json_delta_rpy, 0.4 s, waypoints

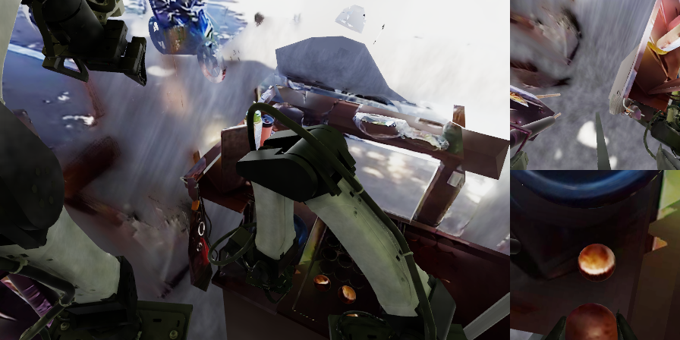R 220 -20 -198, 40 -8 -91, -22 -98 -1, 33. L 282 268 304, 48 -2 -88, -4 -100 1, 92. Camera -177 16 548, 73 3 -69, 6 -100 3

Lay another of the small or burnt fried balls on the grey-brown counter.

{"right": {"position": {"x": 7.7, "y": 20.9, "z": -40.3}, "rotation": {"roll": -1.1, "pitch": -2.3, "yaw": -2.5}, "grip": 0.35}, "left": {"position": {"x": 0.0, "y": 0.0, "z": 0.1}}}
